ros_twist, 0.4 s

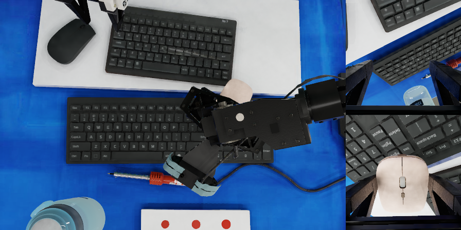R -24 -111 89, 23 -15 -96, 52 86 -1, 53. L 138 117 151, -34 -19 -92, -34 -89 31, 61. Camera -159 17 764, 20 -5 -98, 1 -100 5

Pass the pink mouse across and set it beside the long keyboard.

right_twist: {linear: {x: 0.000, y: -0.092, z: -0.004}, angular: {x: 0.00, y: -0.01, z: -0.51}}
right_gripper: {position: 0.037}
left_twist: {linear: {x: 0.052, y: 0.107, z: -0.021}, angular: {x: -0.33, y: -0.10, z: -0.16}}
left_gripper: {position: 0.062}
